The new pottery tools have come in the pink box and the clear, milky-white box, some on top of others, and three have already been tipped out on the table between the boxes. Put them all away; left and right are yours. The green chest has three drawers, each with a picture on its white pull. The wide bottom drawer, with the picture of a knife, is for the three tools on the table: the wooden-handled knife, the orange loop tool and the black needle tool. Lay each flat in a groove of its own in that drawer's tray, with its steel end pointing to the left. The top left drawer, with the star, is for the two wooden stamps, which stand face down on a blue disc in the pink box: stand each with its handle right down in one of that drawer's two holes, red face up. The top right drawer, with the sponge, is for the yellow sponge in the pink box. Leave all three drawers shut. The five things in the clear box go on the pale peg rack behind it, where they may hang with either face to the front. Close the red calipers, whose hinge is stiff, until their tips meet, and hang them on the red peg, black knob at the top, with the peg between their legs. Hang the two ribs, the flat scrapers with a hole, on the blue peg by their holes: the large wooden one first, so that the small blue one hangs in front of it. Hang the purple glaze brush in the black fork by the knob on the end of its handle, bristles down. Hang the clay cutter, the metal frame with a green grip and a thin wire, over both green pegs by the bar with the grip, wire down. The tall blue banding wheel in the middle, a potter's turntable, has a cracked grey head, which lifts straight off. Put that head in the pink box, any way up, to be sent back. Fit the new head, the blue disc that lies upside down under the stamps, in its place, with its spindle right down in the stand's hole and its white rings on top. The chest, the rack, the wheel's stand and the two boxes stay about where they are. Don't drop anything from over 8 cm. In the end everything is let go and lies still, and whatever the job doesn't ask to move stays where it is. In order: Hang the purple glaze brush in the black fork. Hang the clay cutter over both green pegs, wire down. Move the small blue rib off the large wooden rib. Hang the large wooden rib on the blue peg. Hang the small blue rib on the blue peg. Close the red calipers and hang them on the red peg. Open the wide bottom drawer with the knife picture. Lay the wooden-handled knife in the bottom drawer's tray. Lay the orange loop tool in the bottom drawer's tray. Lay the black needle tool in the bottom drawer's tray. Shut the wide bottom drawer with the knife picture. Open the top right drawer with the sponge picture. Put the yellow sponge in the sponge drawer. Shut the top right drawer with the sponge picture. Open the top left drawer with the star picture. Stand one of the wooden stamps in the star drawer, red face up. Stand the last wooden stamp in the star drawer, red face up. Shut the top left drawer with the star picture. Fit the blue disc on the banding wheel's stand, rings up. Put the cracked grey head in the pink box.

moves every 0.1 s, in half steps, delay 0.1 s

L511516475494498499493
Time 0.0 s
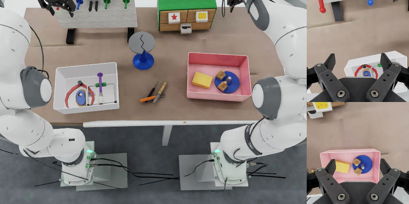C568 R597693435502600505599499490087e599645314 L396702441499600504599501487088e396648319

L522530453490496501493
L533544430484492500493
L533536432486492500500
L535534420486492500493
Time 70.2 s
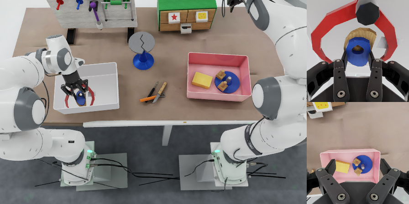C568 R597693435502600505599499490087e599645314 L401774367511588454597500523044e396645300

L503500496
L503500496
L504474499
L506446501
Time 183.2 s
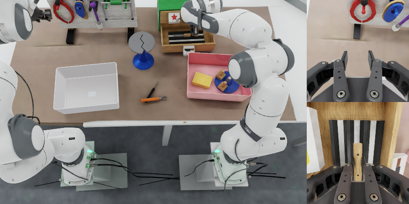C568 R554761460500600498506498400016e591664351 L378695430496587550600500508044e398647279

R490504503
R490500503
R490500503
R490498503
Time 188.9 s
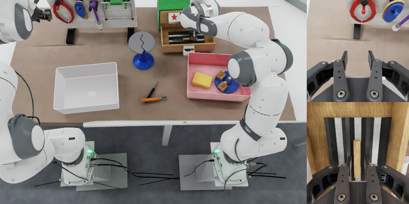C568 R554768461500600500505500400028e591665352 L378695430496587550600500508044e398647279

hold
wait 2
R498460498
R500420498
R501382494
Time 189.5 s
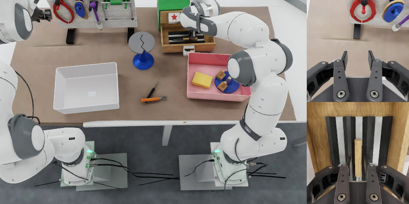C568 R553767461499600500504500400028e591665352 L378695430496587550600500508044e398647279

R504354488
R493370459498496498500
R483400431498494498500
R480438425498492498500
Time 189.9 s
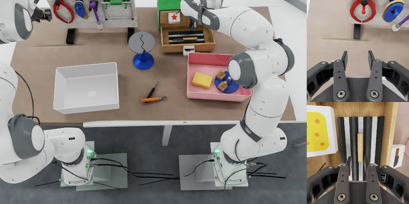C568 R551750462499600500504500400028e591662349 L378695430496587550600500508044e398647279

R476468408498492498500
R475486396498494498500
R475494386499496496500
R484494405
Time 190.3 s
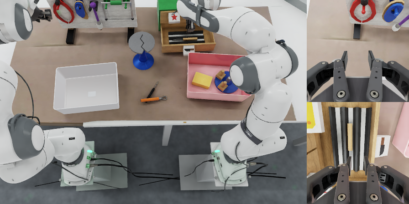C568 R545744453499600499507499400028e590658343 L378695430496587550600500508044e398647279

R484494405
R481494403502498498500
R477494396
R485494411
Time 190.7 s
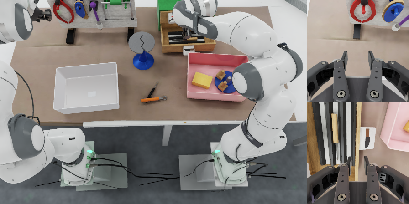C568 R540744442499600498509498400028e589653336 L378695430496587550600500508044e398647279

R484494407
R482494405506500499500
R477496396
R485496411
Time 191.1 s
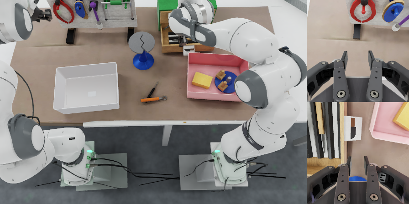C568 R534744431499600497511497401028e589650328 L378695430496587550600500508044e398647279

R486496407504500497500
R486496405
R481496399504500499500
R487496416506500499500
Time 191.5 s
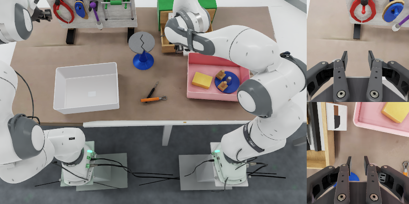C568 R529744420499600497512497401028e588647321 L378695430496587550600500508044e398647279

R487496412506500497500
R488496408506500497500
R483498401506500499500
R489498416506500499500
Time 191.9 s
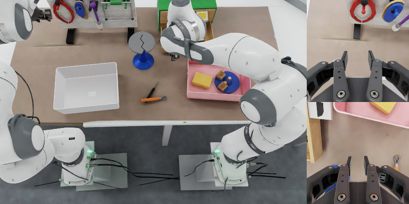C568 R523744409499600497513497401028e588646314 L378695430496587550600500508044e398647279

R491498414506500497500
R489498412506500497500
R484500405506500499500
R492500420506500499500
